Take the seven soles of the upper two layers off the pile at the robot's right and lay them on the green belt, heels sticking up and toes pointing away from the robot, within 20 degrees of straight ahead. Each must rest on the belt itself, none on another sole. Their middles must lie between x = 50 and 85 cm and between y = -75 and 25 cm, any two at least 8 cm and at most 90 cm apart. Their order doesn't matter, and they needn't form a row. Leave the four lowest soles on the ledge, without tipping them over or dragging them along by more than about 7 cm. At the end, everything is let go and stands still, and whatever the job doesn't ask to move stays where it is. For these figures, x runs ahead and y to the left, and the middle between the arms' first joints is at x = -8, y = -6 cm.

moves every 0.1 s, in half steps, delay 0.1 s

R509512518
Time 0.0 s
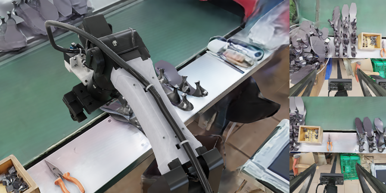C544 R471639383466588533571501570092 L373638289466587536571499570092

R515522535500502500500
R529544571498500501488
R537562596499496503488
R547580615498488505483
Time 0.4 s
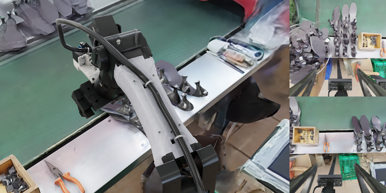C544 R476644391469589534575501567083 L373638289466587536571499570092

R549586621501480506489
R547586624507470510484
R545586625511464513489
R545584625516460514484
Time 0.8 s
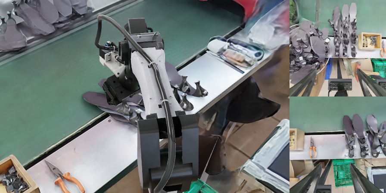C544 R487660414467588534573502568062 L373638289466587536571499570092

R543584626521458514489
R542576629524462513489
R541564636526468512494
R537544631523478511500
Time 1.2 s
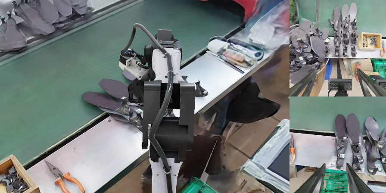C544 R497680435458585532564503577045 L373638289466587536571499570092

R533534620521486510500
R524520597517492507500
R520510580514494506500
R513498563514496506500
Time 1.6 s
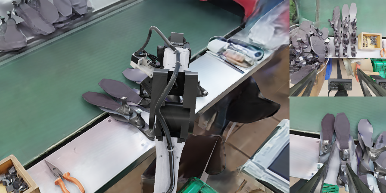C544 R504690451455583533560501580044 L373638289466587536571499570092

R510494551513496504500
R506490539512496505500
R505488536512496505500
R502486530510498506500
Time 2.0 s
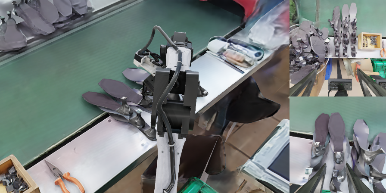C544 R506693457455582535560499580044 L373638289466587536571499570092

R501484524509498504500
R499482521509498504500
R499482521509498504500
R499482521509498504500
R499482521509498504500
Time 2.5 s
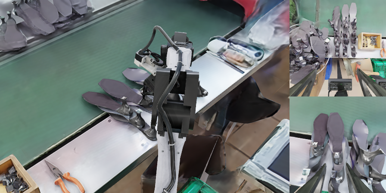C544 R506693458455582535560499580044 L373638289466587536571499570092

R498484514507498505500
R498492510504498504500
R498496505
hold
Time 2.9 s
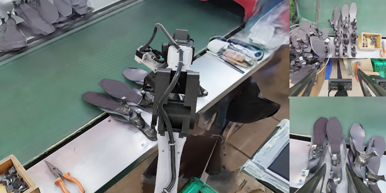C544 R506691460453580537560498580044 L373638289466587536571499570092

hold
hold
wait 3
R490520503497498499500
R481540507496494500500
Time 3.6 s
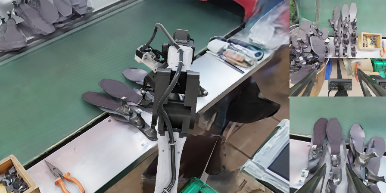C544 R506691460452579538559498580044 L373638289466587536571499570092

R472556507493492499493
R467562505491492500493
R464546505494492501495
R466528504496492500500
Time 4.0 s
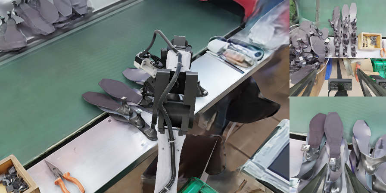C544 R504700461451581534558501582037 L373638289466587536571499570092

R477510503
R483502502
R485500496
R486502494
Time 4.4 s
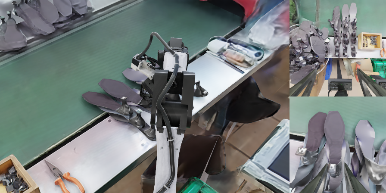C544 R503702463451581533557501582036 L373638289466587536571499570092

R486504494
R486504494
R488504495
R493504495
R496504497
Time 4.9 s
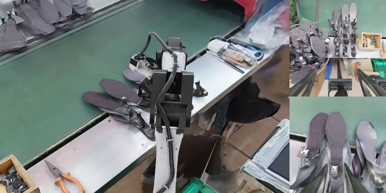C544 R501702462450581532555501583036 L373638289466587536571499570092

hold
hold
R499502498500500500464
R499500498500500500464
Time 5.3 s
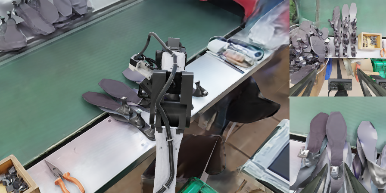C544 R501702462450581531555502583025 L373638289466587536571499570092

R499500498500500500487
R501500497500500500487
R501502497500500500487
R499480498504500500490
R497458499508500498490
R496418500517500498490
R492376502526498498490
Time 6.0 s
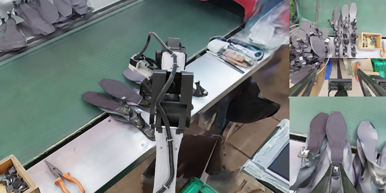C544 R501702462450581531555502583014 L373638289466587536571499570092

R465356488527500496490
R438352475522502496490
R394396450506506495490
R368446432492512493490
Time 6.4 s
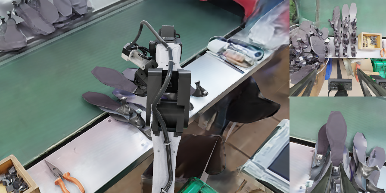C544 R493686460451578538553492585014 L373638289466587536571499570092

R360482421483516493490
R363494419482520491490
R373488425488524490490
R376478430493526490490
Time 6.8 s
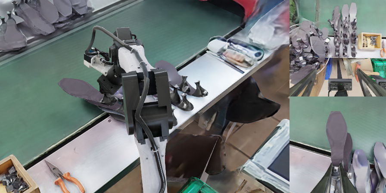C544 R466687446454584529551499586014 L373638289466587536571499570092

R376474430498526492490
R375474433501528493490
R377478432504528496490
R377478437505530497490
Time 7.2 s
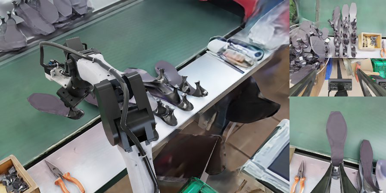C544 R440688432460588526553499585014 L373638289466587536571499570092

R375482437507532501490
R373484443509532504490
R367488453513534507490
R362492457512536510490
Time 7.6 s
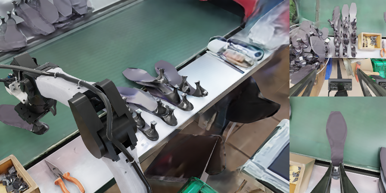C544 R415689417462588529557498582014 L373638289466587536571499570092

R360494458514538515490
R359490459515540521490
R364494461514542524490
R366498464513542527490
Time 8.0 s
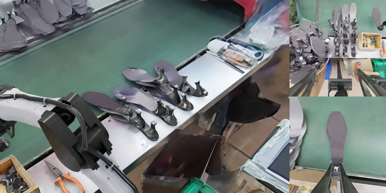C544 R386692402459584536565498576014 L373638289466587536571499570092

R398524480512538519490
R428546494508532512490
R464550513507526505490
R483542524506522504490
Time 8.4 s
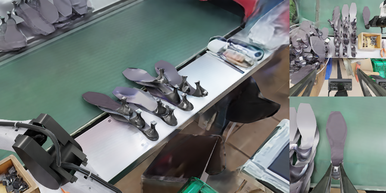C544 R371701394459581541570500571014 L373638289466587536571499570092

R492518529506518504490
R490500530507514505490
R493494530509512504490
R498502528508512503490
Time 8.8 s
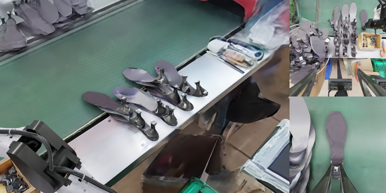C544 R369708394461582541573500569014 L373638289466587536571499570092

R500496527508512503490
R502496526508512503490
R502496526508512503490
R501496524507510501490
R501496524507510501490
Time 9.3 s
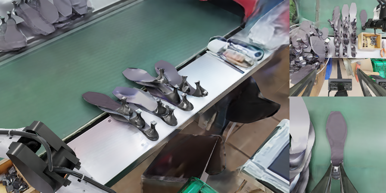C544 R369709394461582542573500568014 L373638289466587536571499570092

R504496525505510502490
R505496520505510502490
R505496515505508502490
R503496510
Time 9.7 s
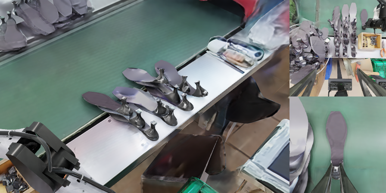C544 R369709396462581545575499566014 L373638289466587536571499570092

R503496505
hold
hold
hold
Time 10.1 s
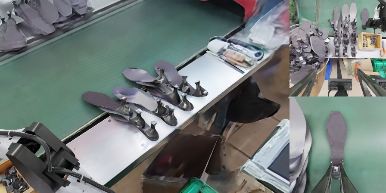C544 R369708397462580547576498565014 L373638289466587536571499570092

hold
hold
R501500497497498499533
R501500497497498499533
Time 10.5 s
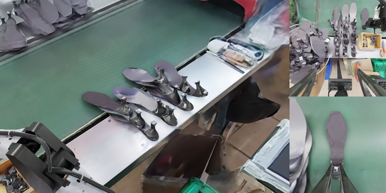C544 R369708397462580547576498565018 L373638289466587536571499570092

R501500497497498499523
hold
hold
hold
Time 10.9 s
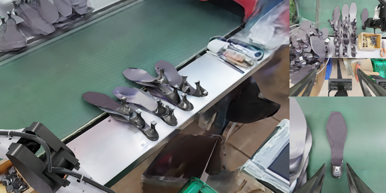C544 R369709397462580547576498565045 L373638289466587536571499570092

R504478494501498502500
R509458491
R525418483503496505500
R533368477505494511500
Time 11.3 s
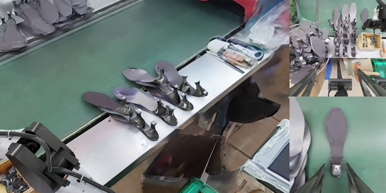C544 R371710396464582545576497565045 L373638289466587536571499570092

R570352501504488509500
R601362528504480503500
R634412558499474494500
R649456575497472486500
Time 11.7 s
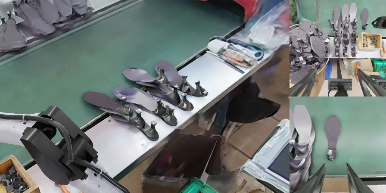C544 R383692396461582543573499569045 L373638289466587536571499570092

R649482571495468485500
R643486558495464489500
R640478551497464495500
R638470552500464500500
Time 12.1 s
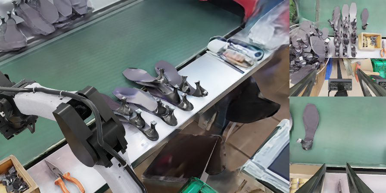C544 R410692412465587536567496574045 L373638289466587536571499570092

R635466555502468504500
R634470554505468506500
R635474551506470508500
R635476551509470509500
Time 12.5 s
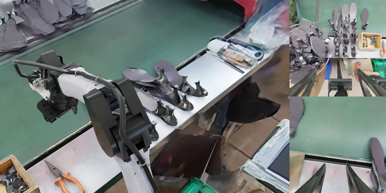C544 R439689426462587531561498579045 L373638289466587536571499570092

R632476553513472512500
R631476551515472513500
R625482549517480512500
R621486549516486510500
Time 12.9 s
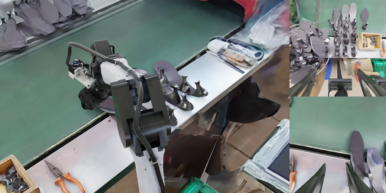C544 R462688437457584533558498581045 L373638289466587536571499570092

R601496541511494508500
R583502541507498505500
R558508536504500504500
R543508532504502503500
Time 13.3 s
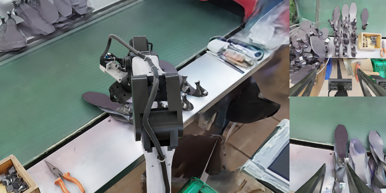C544 R482688445456582537561496579045 L373638289466587536571499570092

R529502526
R520496526506500504500
R513494521
R509496518504500503500
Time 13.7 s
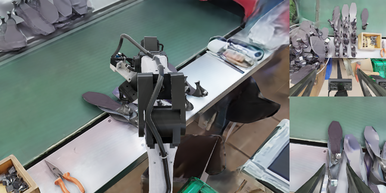C544 R488690447457582539563497577045 L373638289466587536571499570092

R504492516
R498492514504498503500
R497492513504496503500
R497494513
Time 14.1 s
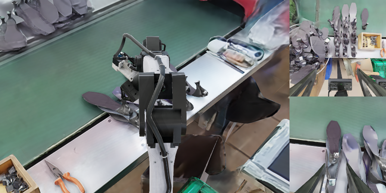C544 R489690448458582539564496577045 L373638289466587536571499570092

R498496510
R497496508
R496496506
R497496504
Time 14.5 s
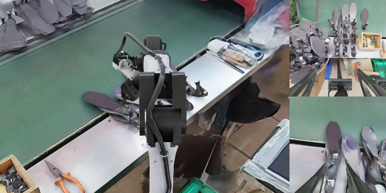C544 R489690449457581540564496577045 L373638289466587536571499570092

hold
hold
hold
hold
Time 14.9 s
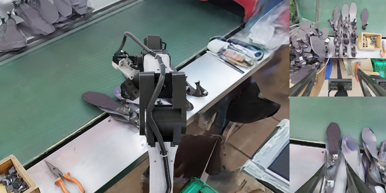C544 R489690450456581540563496578045 L373638289466587536571499570092

R493514504497500499494
R486526507496498500494
R477542507493498499494
R473550509491496500500
R469542509493496499500
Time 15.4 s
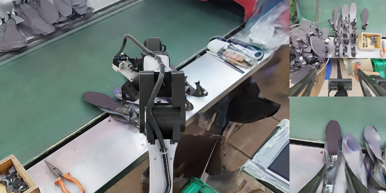C544 R489694451456582537563499578038 L373638289466587536571499570092

R467534510496496500500
R472520507
R477512507
R483504506
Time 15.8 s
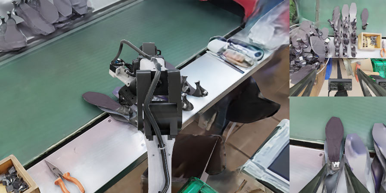C544 R486701452455583533561501579038 L373638289466587536571499570092

R484502504
R486500503
R487500502
R487500502
R487500502
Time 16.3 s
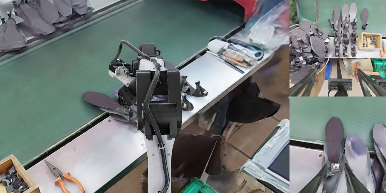C544 R485701452455583533560501580038 L373638289466587536571499570092

R489502501
R494502501
hold
hold
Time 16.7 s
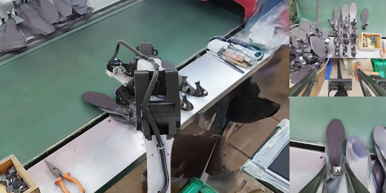C544 R483701452454583533560501580038 L373638289466587536571499570092

hold
R503502501499500498463
R502502499499498498463
R502500499499498498486
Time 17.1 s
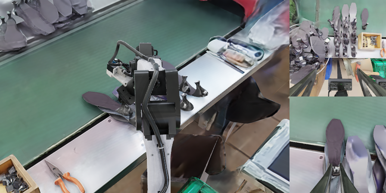C544 R483701452455583533561501579015 L373638289466587536571499570092

R502500499499498498486
R502500499499500498486
R499478498504498500490
R497458499509498500490
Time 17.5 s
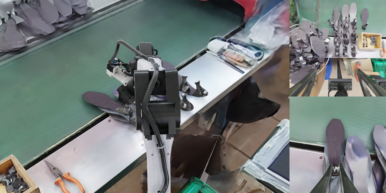C544 R483701453455583533561501579015 L373638289466587536571499570092

R487420500518498500490
R475382499527498500490
R426380486525498501490
R382396474519498502490
R348438460508500503490
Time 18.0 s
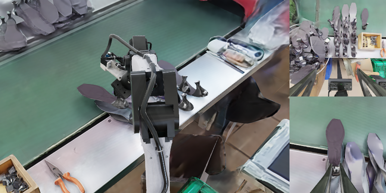C544 R477691452456581539559494581015 L373638289466587536571499570092

R338474454
R346484456499512503490
R352490460499516503490
R352494464501520506490
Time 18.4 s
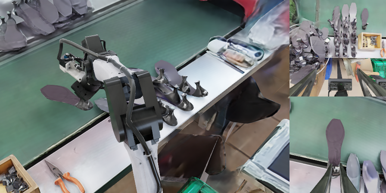C544 R447688444454580538555492583015 L373638289466587536571499570092

R351496474502520508490
R351500474503522510490
R350500477504524513490
R348498478506526517490
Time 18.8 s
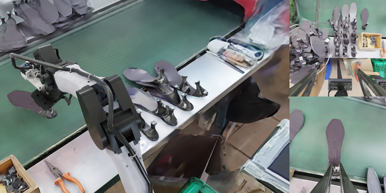C544 R416690436453578541558492581015 L373638289466587536571499570092

R348496478506528521490
R351502479505530524490
R356510480504530527490
R392536489501528520490
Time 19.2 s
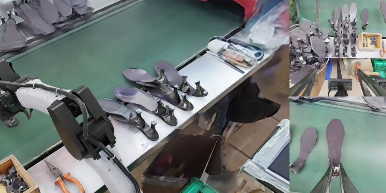C544 R387693429449572547564496576015 L373638289466587536571499570092

R427558496498524510490
R466560508497518504490
R486550516498514501490
R496528518501510502490
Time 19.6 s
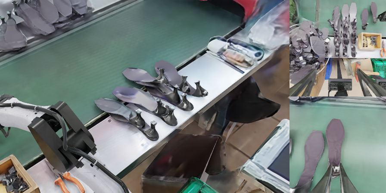C544 R377705425450573548568499573015 L373638289466587536571499570092

R494510519502508504490
R497500517502506504490
R499504516502506504490
R502502513501506502490
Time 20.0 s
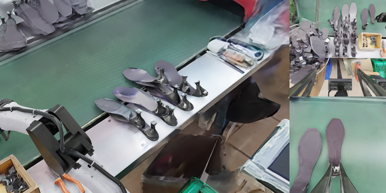C544 R376709426451573548570499572015 L373638289466587536571499570092

R504502512
R504500512
R505500511
R505500511
